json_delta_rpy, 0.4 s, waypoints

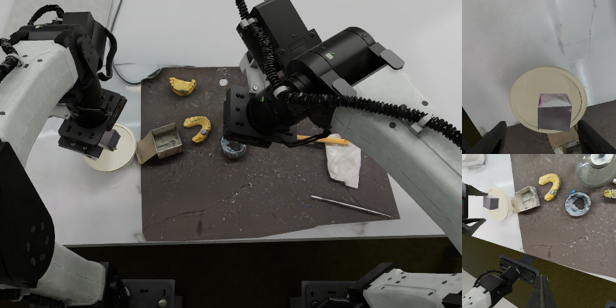R 238 8 195, 9 46 -88, 3 -89 -46, 0. L 282 254 86, -5 14 -99, 96 -26 -9, 74. Camera 3 6 698, 38 1 -93, 1 -100 -1

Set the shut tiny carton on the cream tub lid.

{"right": {"position": {"x": 0.0, "y": 0.0, "z": -0.1}}, "left": {"position": {"x": 8.6, "y": -4.2, "z": 56.0}, "rotation": {"roll": 0.0, "pitch": -3.7, "yaw": 0.5}, "grip": 0.79}}
